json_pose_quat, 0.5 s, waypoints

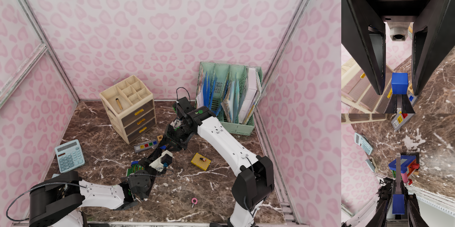R 276 -17 234, -10 64 -76, -24 -76 -61, 33. L 280 6 201, 96 -27 -3, -24 -76 -61, 8. Camera -103 -57 912, 63 2 -77, 1 -100 -1
{"right": {"position": [0.276, -0.017, 0.234], "rotation": [0.333, -0.934, 0.097, 0.087], "gripper": 0.033}, "left": {"position": [0.280, 0.006, 0.201], "rotation": [0.131, -0.641, 0.324, -0.683], "gripper": 0.008}}

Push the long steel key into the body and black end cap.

{"right": {"position": [0.276, -0.017, 0.232], "rotation": [0.333, -0.933, 0.097, 0.090], "gripper": 0.001}, "left": {"position": [0.279, 0.006, 0.202], "rotation": [0.132, -0.643, 0.321, -0.683], "gripper": 0.000}}
